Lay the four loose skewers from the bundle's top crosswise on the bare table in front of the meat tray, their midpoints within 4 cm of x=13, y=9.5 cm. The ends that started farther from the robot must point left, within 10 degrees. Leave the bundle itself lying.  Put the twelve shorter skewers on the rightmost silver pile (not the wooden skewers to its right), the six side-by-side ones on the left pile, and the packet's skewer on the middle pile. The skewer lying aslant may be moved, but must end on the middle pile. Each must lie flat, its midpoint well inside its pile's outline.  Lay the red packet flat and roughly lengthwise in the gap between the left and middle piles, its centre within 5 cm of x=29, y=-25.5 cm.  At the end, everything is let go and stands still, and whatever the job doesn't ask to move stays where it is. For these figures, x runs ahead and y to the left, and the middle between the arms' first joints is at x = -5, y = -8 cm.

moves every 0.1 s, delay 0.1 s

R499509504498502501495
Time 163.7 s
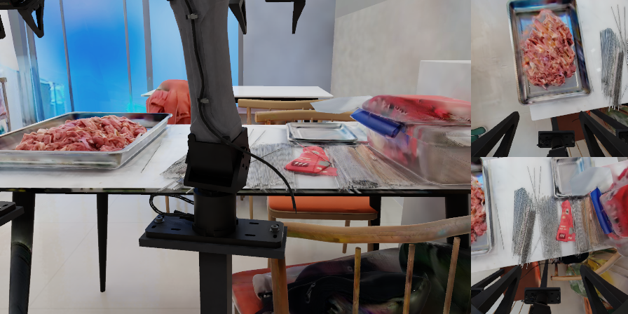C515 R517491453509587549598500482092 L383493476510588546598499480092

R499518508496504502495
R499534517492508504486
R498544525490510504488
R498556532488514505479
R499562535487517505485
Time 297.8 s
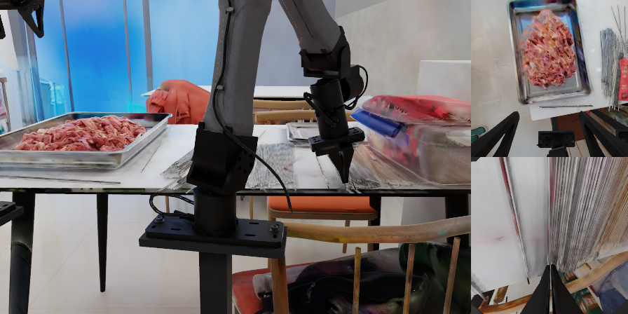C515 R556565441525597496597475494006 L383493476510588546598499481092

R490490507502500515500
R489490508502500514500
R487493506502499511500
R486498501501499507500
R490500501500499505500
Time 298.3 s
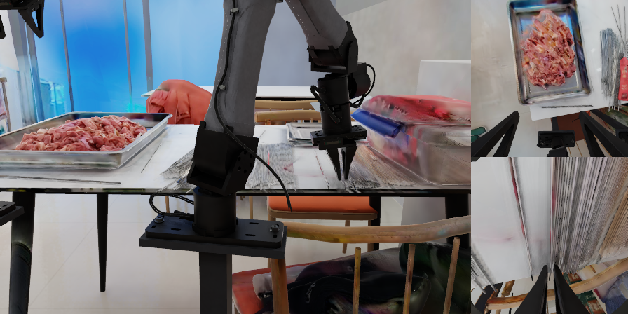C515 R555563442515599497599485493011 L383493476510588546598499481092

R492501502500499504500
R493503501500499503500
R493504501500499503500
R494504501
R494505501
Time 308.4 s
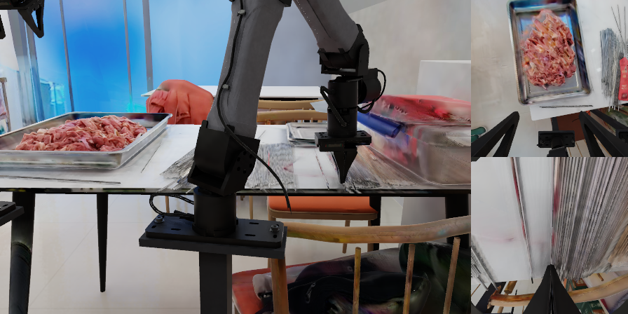C515 R555565442506600499600494494000 L383493476510588546598499481092

R484502498499500505500
R484502498499501506500
R484501498499501506500
R484501498499501506500
R500500500500500500500
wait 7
R496500501500500504514
R493500501500501507506
R492500501499501506500
R493500502499500504500
R490500501499500505500
R489500501499501504500
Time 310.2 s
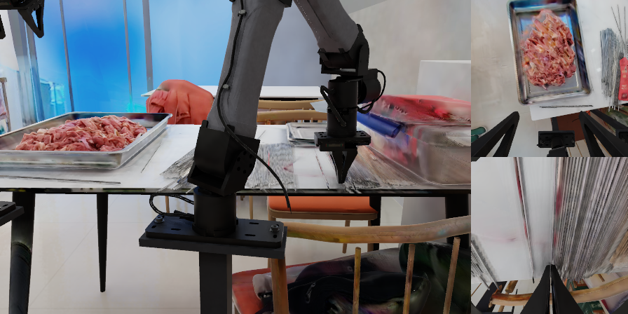C515 R555565442504600499600496494003 L383493476510588546598499481092

R488500501499501505500
R486500501499501505500
R485501501499501505500
R483501501499501505500
R482501501500500505500
R481501501500500505500
R480501500500500505500
R479500501500501506500
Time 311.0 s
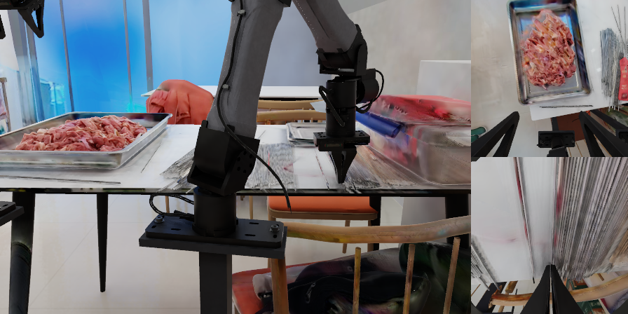C515 R555565443506600498600494494003 L383493476510588546598499481092

R479500501500501506500
R480500501500500507500
R480500500501500507500
R480499500501500507500
R500500500500500500500
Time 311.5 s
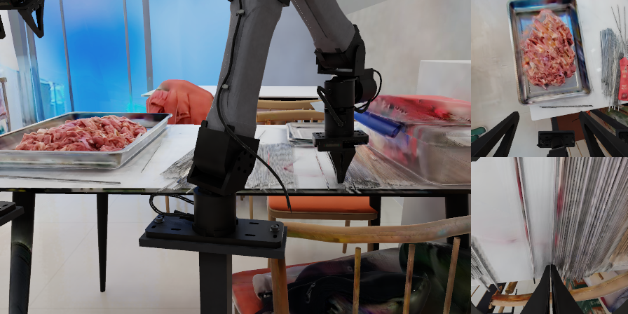C515 R555565443507600498600493493003 L383493476510588546598499481092

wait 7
R498501500501500505500
R497502499501500509500
R495502498501500508500
R493502498501500508500
R492502497500500506500
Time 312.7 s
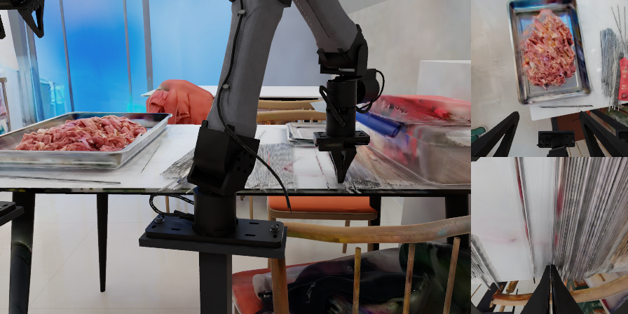C515 R555565443504600499600496493003 L383493476510588546598499481092

R491502496500500505500
R490502495500500505500
R489502494500500505500
R488502493500500505500
R487502492500500505500
R486502491499500506500
R486502491499500506500
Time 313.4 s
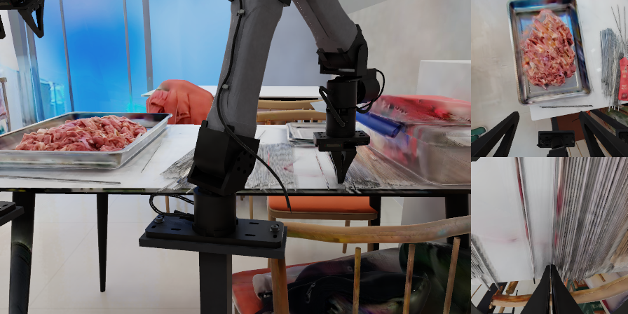C515 R555565443505600500600495493003 L383493476510588546598499481092

R486499491499500506500
R486495490498500506500
R487493492498500507507
R489491493498500507507
R491491495498500506512
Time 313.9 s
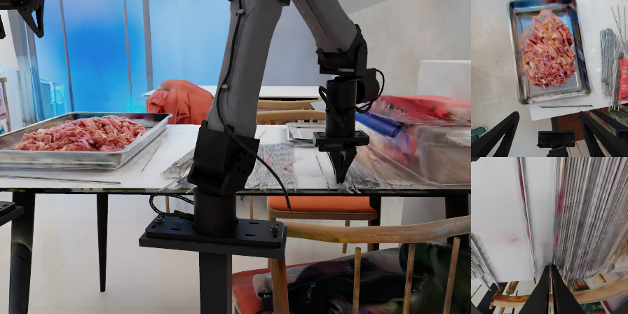C515 R554565443504600500600496493007 L383493476510588546598499481092

R494491496498500505509
R497492499499500504500
R500494502
R502496503
R502498503
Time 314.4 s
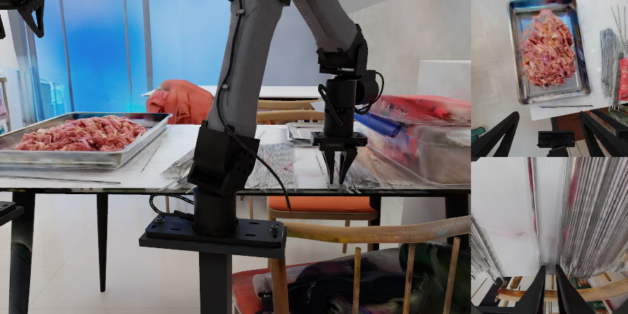C515 R552565441501600497600499493017 L383493476510588546598499481092

R502499503
R502500503
R502501503
R502502503
R502502503
R502502503
R502502503
R502502503
R502502503
R502502503
R502502503
R502502503
R502499503
R502496503
R502496504
R503496504
R503497504
R503498504
R503500504
R503501504
R503502504
R503503504
R503503504
R503503504
R503503504
R503503504
R503503504
R503503504
R503503504
R503503504
R505503504
R508503504502500503500
R509503504502500503500
R511503504502500503500
R512503503
R513503503
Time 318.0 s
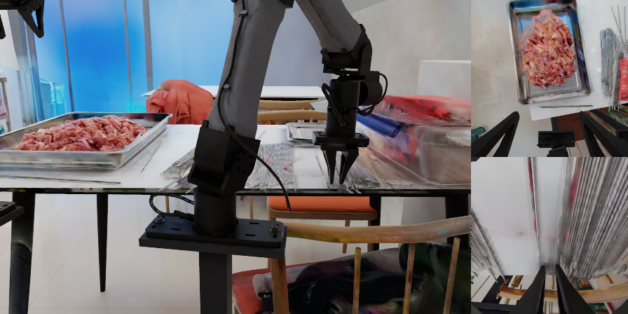C515 R552565441497600497600503493017 L383493476510588546598499481092

R513504504
R514504504
R514504504
R511503503
R511503503
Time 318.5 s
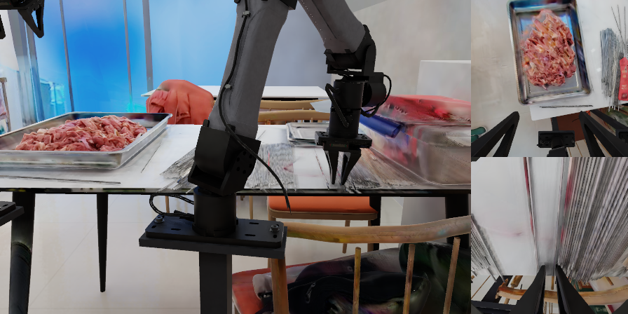C515 R553565441495600498600505494017 L383493476510588546598499481092

R511502503
R511502504
R511503503
R511503504
R511503503
R508502503501501497495
R505502502501501497495
R502502502501502496500
R501502501501502497495
R502502501501502497500
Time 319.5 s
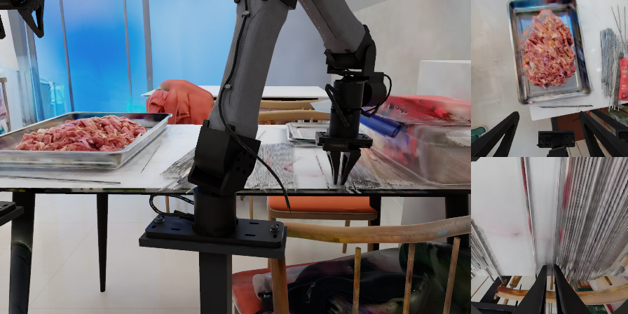C515 R554566441498600498600502494009 L383493476510588546598499481092

R502502501
hold
hold
hold
R500500500501502500494
R499499500500502500494
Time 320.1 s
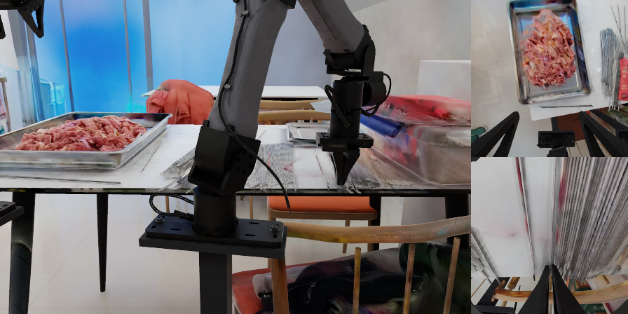C515 R555566441499600498600501494004 L383493476510588546598499481092

hold
R498499501
hold
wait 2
R499500501
hold
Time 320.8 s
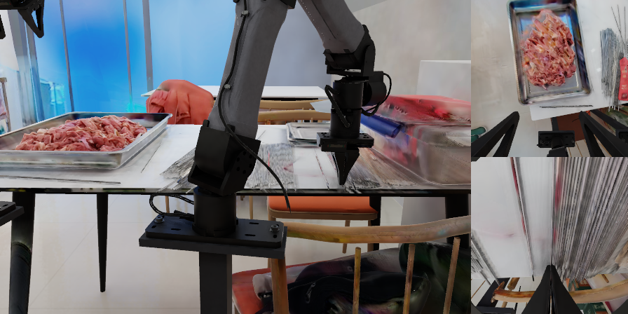C515 R555566441500600498600500492001 L383493476510588546598499481092

R500500500
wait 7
R499494500
R499487500
R503482502500500498500
R507477503500500496500
R516475506500500492500
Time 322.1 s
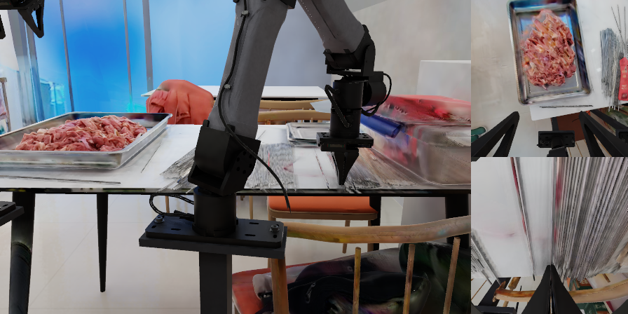C515 R555565441499600497600501492001 L383493476510588546598499481092

R525476509500500488500
R529477510500500485500
R530479509500500485500
R524483508500500487500
R521484509501500489500
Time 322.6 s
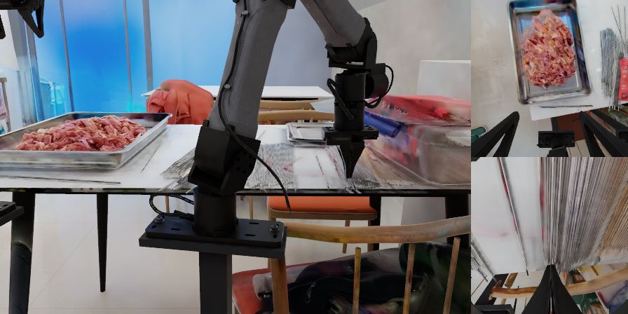C515 R559562441506600496599494492001 L383493476510588546598499481092

R517486509502500491500
R516486510502500492500
R516486510502500492500
R515486510502500492500
R512489508502500494500
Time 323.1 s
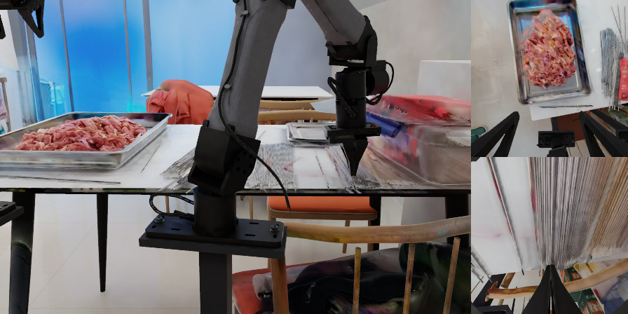C515 R561561442509599496599490492001 L383493476510588546598499481092

R507493504501500496500
R504495502
R503496501
R501497501
R501498501
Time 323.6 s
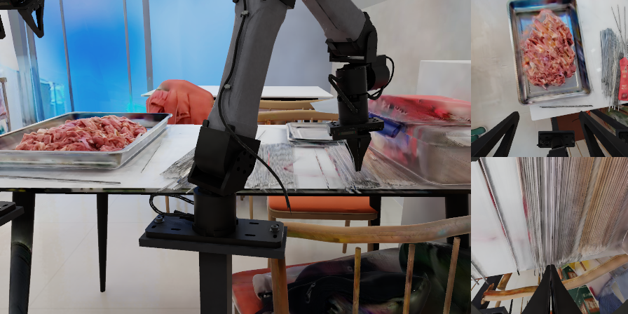C515 R563559443513599496599487492001 L383493476510588546598499481092

R500498501
hold
R500498500
hold
hold
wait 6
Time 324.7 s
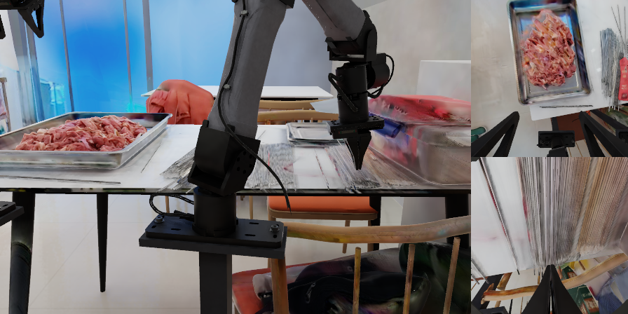C515 R564558444514599497599486492001 L383493476510588546598499481092

hold
R500505500
R501509500
R501512500
R500515498
R498516497
R496516495498500503500
R495516494497500503514
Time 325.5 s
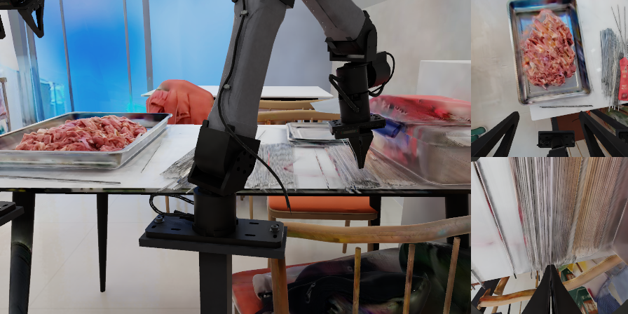C515 R565558445517599499598483492001 L383493476510588546598499481092

R494516493497500504511
R493516493497500504507
R493516492497500504500
R494514494497500504500
R496510496498500503500
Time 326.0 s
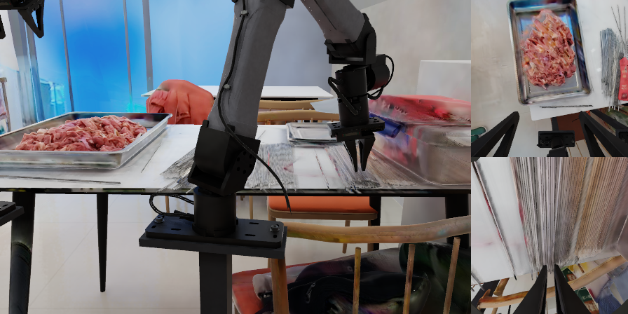C515 R564560444515599498598484492012 L383493476510588546598499481092

R498508498
R499505499
R499503499
hold
hold
